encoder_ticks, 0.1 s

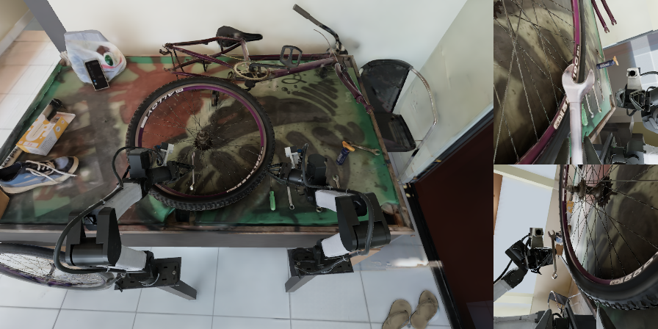R joints 5 83 26 38 -58 58, 312 -137 172, 43 89 -17, 17 -26 -95, 33. L joints -2 84 43 2 57 -31, 340 155 174, 40 -85 -35, -24 -46 85, 9. Camera -171 -30 978, 54 -3 -84, -7 -100 -1
2107,2994,2345,2478,1392,2713,33,2022,3008,2536,2067,2695,1695,9

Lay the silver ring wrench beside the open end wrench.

2204,3056,2316,2699,1428,2986,34,1940,3086,2503,2335,2729,1384,0
